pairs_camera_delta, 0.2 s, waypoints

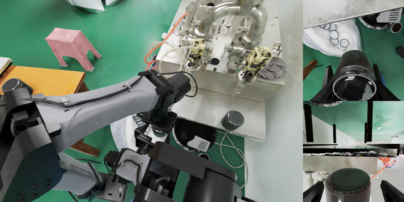R 26 117 568, 45 -60 66, -89 -36 28, 91. L 31 90 532, 8 49 87, 86 40 -31, 62. Camera 582, -8 -49 -87

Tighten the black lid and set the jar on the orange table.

R: position x=+3 y=+1 z=+0 rotation rx=-0.8 ry=+0.5 rz=+0.3 grip=+1 | L: position x=-4 y=-19 z=-33 rotation rx=+0.2 ry=-0.2 rz=-0.7 grip=-16
